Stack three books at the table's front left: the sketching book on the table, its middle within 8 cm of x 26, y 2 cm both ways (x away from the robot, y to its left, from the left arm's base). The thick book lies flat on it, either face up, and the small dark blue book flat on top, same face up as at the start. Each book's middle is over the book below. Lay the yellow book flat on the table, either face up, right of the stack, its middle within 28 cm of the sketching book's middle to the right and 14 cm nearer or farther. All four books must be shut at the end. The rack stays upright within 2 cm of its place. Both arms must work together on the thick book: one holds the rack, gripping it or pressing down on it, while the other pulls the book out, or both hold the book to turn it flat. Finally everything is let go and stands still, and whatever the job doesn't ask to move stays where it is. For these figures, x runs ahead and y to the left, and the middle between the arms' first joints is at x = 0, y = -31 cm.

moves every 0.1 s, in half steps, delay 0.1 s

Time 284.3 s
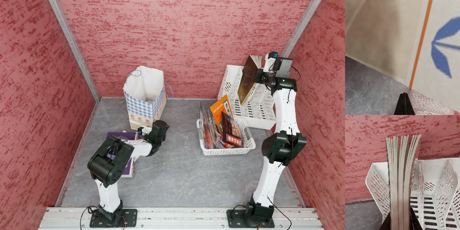C550 R616631434502545589599512492018 L489695398509545589498411546000

R505492505 L461508500
R505492505 L470512494498506498500
R503492504 L478510490498508498500
R502494502 L484504491498508498500
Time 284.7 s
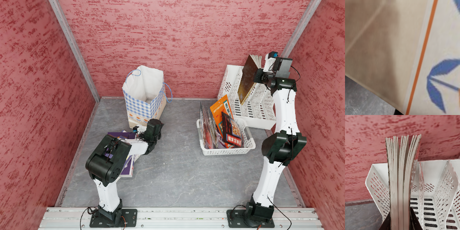C550 R616631435502544590599512492018 L482696400507545589497411546000

R502492498 L486500493500506498500
R504496497 L486498493500506498500
R503496495 L484498491500506498500
R503496495 L484498491500506498500
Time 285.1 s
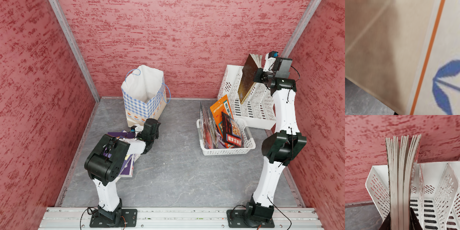C550 R616630436502542591599513492018 L479697401508546589497411546000

R501498496 L484498491
R501498496 L492494489500506498500
R501498496 L492494489500506498500
R503498495 L490492490500506498500
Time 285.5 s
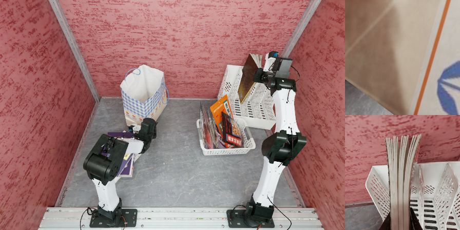C550 R616630436502542591599513492018 L476697402508546588497412547000

R503498495 L490492490
R503498495 L493492487
R501498496 L501492485
R501498496 L503492485
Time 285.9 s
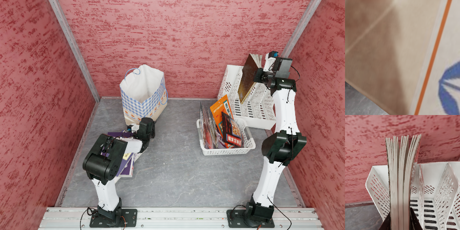C550 R616630436502542591599513492018 L475698402508547588498412547000

R501498496 L503492485
R503498495 L503492485
R503498495 L503492485
R501498496 L503492485
R501498496 L501490487
R501498496 L503492493
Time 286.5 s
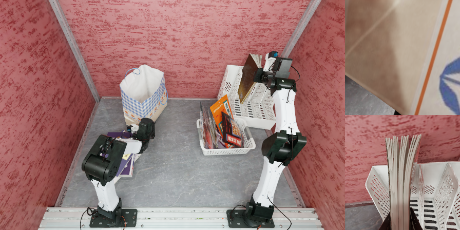C550 R616630436502542591599513492018 L475697401509547588498412547000

R501498496 L502496498
R501498496
R503498495
R503498495
R501498496
R501498496
R501498496
R501498496
R501498496
R503498495
R503498495
R501498496
R501498496
R501498496
R501498496
R501498496
R501470477504500497490 L504480473
R502442461507500496490 L509462445
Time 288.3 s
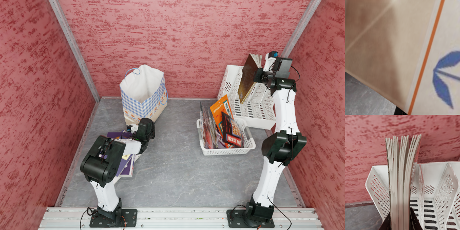C550 R616630436502542591599513492018 L475696400510546588498412547000

R503414444513500495490 L504442422499502504500
R502382430520500496490 L502434414498506509500
R497368419523496493490 L481446420494514522500
R490370414523494493490 L461462429487520535500
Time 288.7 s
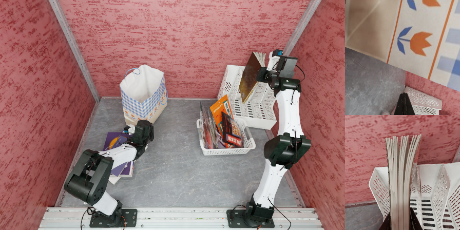C550 R617622430503539592599512492018 L475683389513542590499410543000

R480394416517490492490 L458482437482524543500
R476416423511488494490 L458492443480526543500
R476440435507488492490 L469500451480526539500
R472458432502486491490 L472496455481528537500
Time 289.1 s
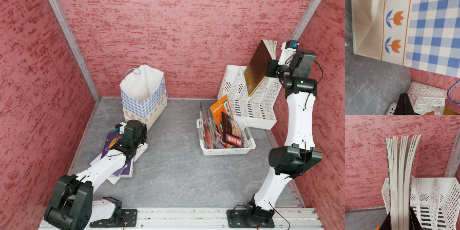C550 R615604418501528596599510496018 L468674380514546588518412543000

R464466428500484490490 L475484458485528536500
R461468422500482488490 L476470462489528533500
R452468418503480483490 L476462462490528533500
R446474415502478481490 L476464462490528533500
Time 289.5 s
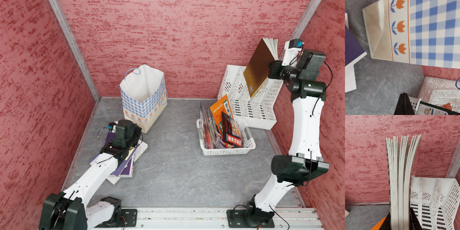C550 R610598408496526596600507502018 L462671374516553583537418545000

R442482416502478479490 L473468461489528533500
R458488443503482483490 L484480471491522524500
R450498447500482482490 L483484469490524522500
R442506447500478480490 L479484468491524524500
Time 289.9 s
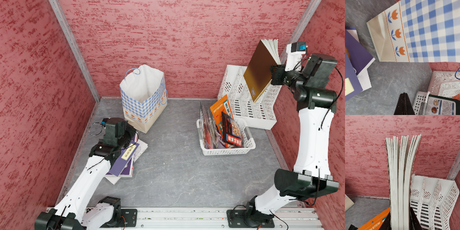C550 R605594395492524597600499509018 L457666368516557581552425542000

R434512436499476476490 L470476463491526526500
R446504448500480480490 L480474473496522521500
R447496444502480479490 L482478471496524521500
R445498440504480479490 L477484468494526522500
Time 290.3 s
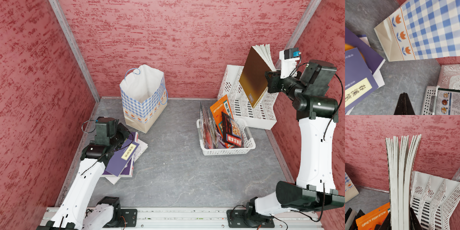C550 R597594386486525596598490517018 L451663364517560578563433539000

R437510433501478475490 L468482464495528524500
R449512449500482480490 L478480472498524519500
R451512449501482477490 L484480471498528521500
R452518449505482474490 L481480467496530521500
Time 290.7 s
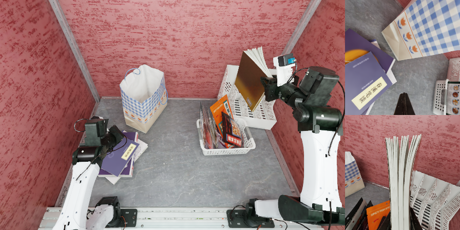C550 R588593376479524595595481526018 L445662359517564575573441534000

R443528442504482473490 L468478464495530526500
R458518458505486476490 L482478471498526519500
R458510458511488475490 L483480469496530519500
R458514458515488472490 L478482464496532521500
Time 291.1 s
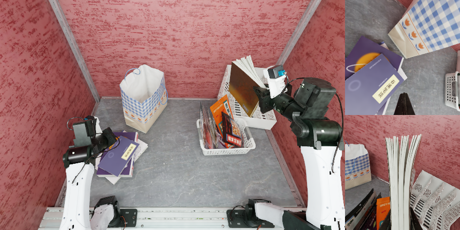C550 R579596367472524593589471535018 L439659354516567573582450527000

R452524455514486470490 L469478461497532523500
R449518451518486468490 L469480459495536526500
R449508453524488466490 L473484459493540526500
R455504458526490468490 L473486461493540524500
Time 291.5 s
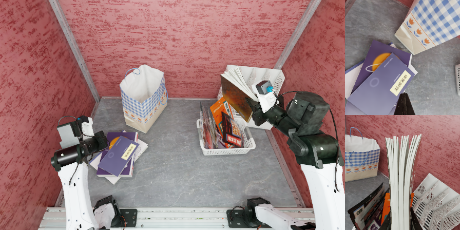C550 R570602357465524591581459542018 L431656348514569571590461519000

R456506458526490468490 L492492473495532515500
R459506460526492468490 L509496486497526505500
R460508463524494468490 L519496494498518498500
R460508463524496468490 L516494501499512496500
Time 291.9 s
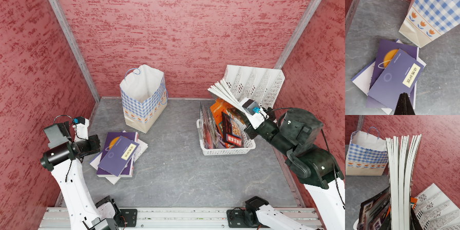C550 R560605346457521588568444547018 L427655344515572568595471510000

R460508463526498468490 L511492504499508496500
R464508467526500470490 L509490504499506496500
R464508465526500470490 L507490505501504494500
R466508466526502470490 L508490507501504494500
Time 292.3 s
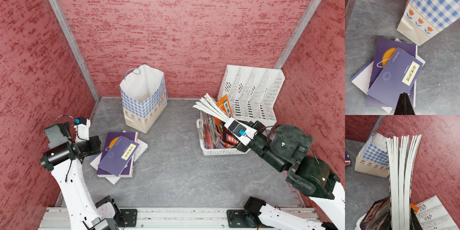C550 R550609336449519584554431548018 L427656343517573567596471507000

R467506468526504470490 L508490507501504494500
R464510467526504470490 L506490507
R464512467526504470490 L506490507
R465514469524504470490 L505490505
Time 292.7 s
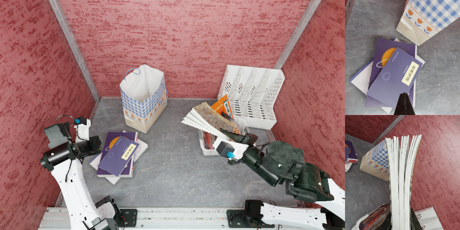C550 R541611326443516580540420545018 L428656343517572567595471507000

R461522469524506468490 L505490505
R455530471526506468490 L505490505
R452538467526504466490 L506490507
R448556478524504466490 L506490507
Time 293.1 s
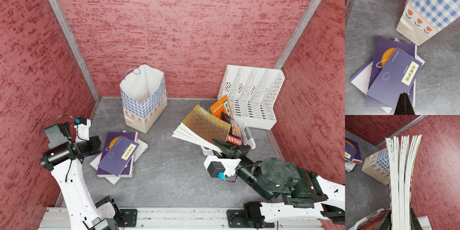C550 R534613317439514578529412538018 L428656343518572567595471506000

R450564486522504471490 L505492505
R449574492522504471490 L505494503
R467548497518506480490 L505494503
R465546499517506484490 L505494503
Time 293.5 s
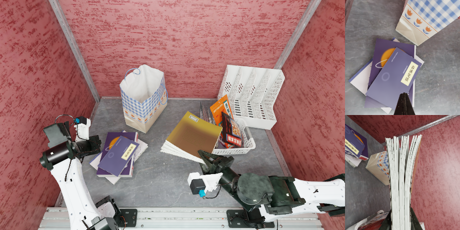C550 R525625314438516577515406531018 L428655343518572567595470506000

R464554501518506486490 L503494504
R458572503519506482490 L503494504
R466560503515504483490 L503494504
R464558501515504483490 L503496504
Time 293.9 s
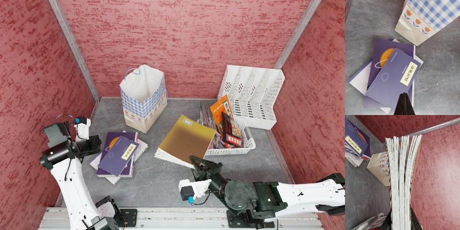C550 R519634313438514577511404526018 L428655343519572567595470506000

R463556500516502487490 L503496504
R455572499517502484490 L503496504
R465562501515502485490 L503496504
R463560500513502485490 L503496504
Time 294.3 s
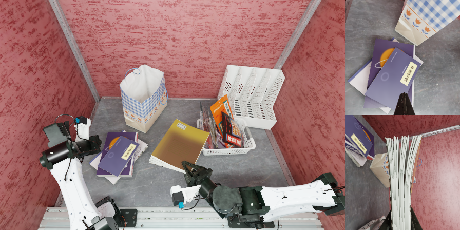C550 R513644313438513577506402521018 L428655343519572567595470506000

R461556500514500489490 L502496502
R453568500516500487490
R465562499513500485490
R465562499513500485490
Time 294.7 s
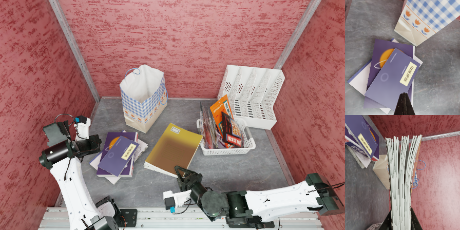C550 R507654313438512577502401517018 L428655344519572567595469505000

R463560500514500487490
R455574499516498487490
R467564501513500485490
R472566504511500485490
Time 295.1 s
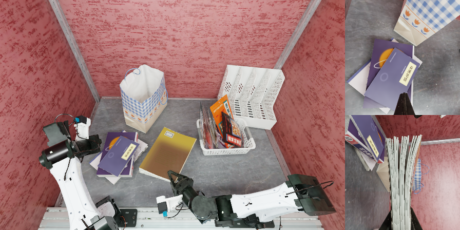C550 R501664312437512577497401512018 L428654344520572567595469505000

R473564506510500490490
R471576508512500487490
R477596509508498482490
R487598515507500482490
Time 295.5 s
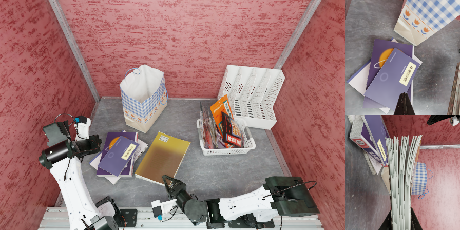C550 R496674312436511576493401509018 L428654344520572567595469505000

R492582518506502489490
R496584519504502489490
R500588520504502489490
R502580520504502489490
